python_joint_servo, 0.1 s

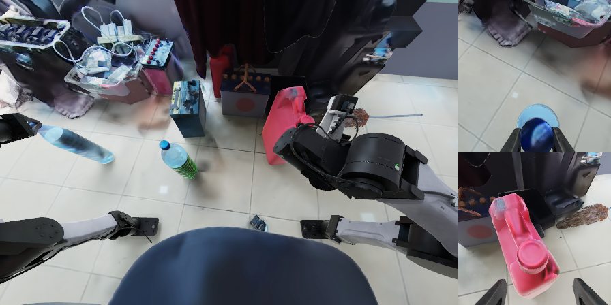R joints 60 89 106 -89 60 68, 267 -229 368, 82 -29 -49, -33 -94 2, 67. L joints 42 82 93 -57 14 16, 304 628 322, 65 28 -71, 37 -93 -3, 31. Camera 51 -4 725, 38 1 -92, 1 -100 -1
right.servo_j([1.041, 1.545, 1.845, -1.547, 1.040, 1.189])
right.gripper.move(0.067)
left.servo_j([0.741, 1.429, 1.618, -0.993, 0.247, 0.274])
left.gripper.move(0.031)

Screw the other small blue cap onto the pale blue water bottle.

left.servo_j([0.821, 1.505, 1.685, -1.129, 0.511, 0.590])
left.gripper.move(0.026)
